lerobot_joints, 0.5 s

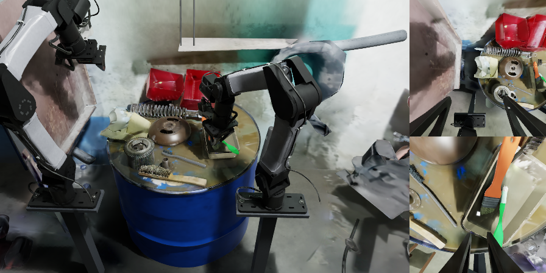R joints 36 82 52 -47 1 0, 220 -146 77, 15 11 -98, 59 -81 0, 29. L joints -15 77 99 -85 -7 -14, 273 257 319, 46 0 -89, 1 -100 0, 92. Camera -614 -133 790, 77 3 -64, 3 -100 0
{"right_j1.pos": 35.7, "right_j2.pos": 82.4, "right_j3.pos": 51.6, "right_j4.pos": -47.4, "right_j5.pos": 0.8, "right_j6.pos": -0.1, "right_grip.pos": 31, "left_j1.pos": -15.4, "left_j2.pos": 76.7, "left_j3.pos": 99.4, "left_j4.pos": -85.2, "left_j5.pos": -6.6, "left_j6.pos": -14.3, "left_grip.pos": 100}

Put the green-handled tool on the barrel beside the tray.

{"right_j1.pos": 28.7, "right_j2.pos": 85.4, "right_j3.pos": 55.9, "right_j4.pos": -49.2, "right_j5.pos": 0.6, "right_j6.pos": -2.5, "right_grip.pos": 31, "left_j1.pos": -15.4, "left_j2.pos": 76.7, "left_j3.pos": 99.4, "left_j4.pos": -85.2, "left_j5.pos": -6.6, "left_j6.pos": -14.3, "left_grip.pos": 100}
